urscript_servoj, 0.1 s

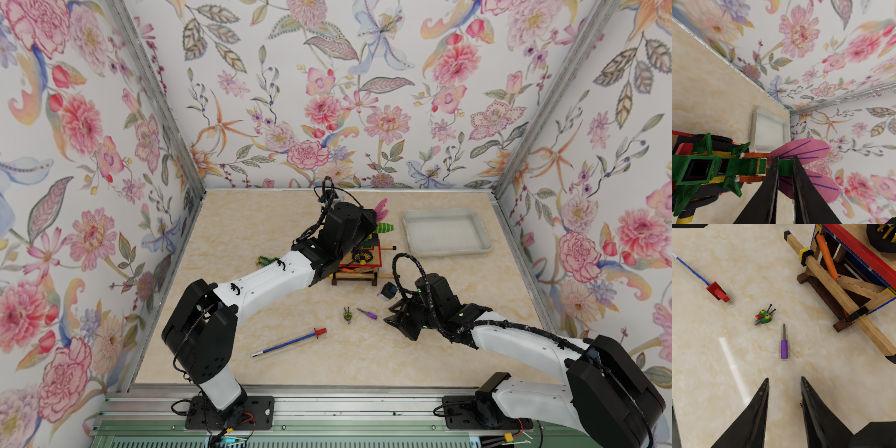R joints 35 70 27 -7 -17 -19, 218 -91 63, 34 59 -73, 87 -50 0, 30. L joints -43 96 73 5 -10 -67, 400 -32 267, 80 -51 -30, -2 -53 85, 13. Camera -137 60 876, 64 -1 -77, 0 -100 1
servoj([0.6192, 1.2213, 0.4744, -0.1260, -0.2909, -0.3308]) # right
rq_move(171) # right
servoj([-0.7512, 1.6743, 1.2681, 0.0886, -0.1733, -1.1644]) # left
rq_move(218) # left

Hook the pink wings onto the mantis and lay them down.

servoj([-0.7570, 1.6787, 1.2576, 0.0970, -0.1828, -1.1564]) # left
rq_move(254) # left
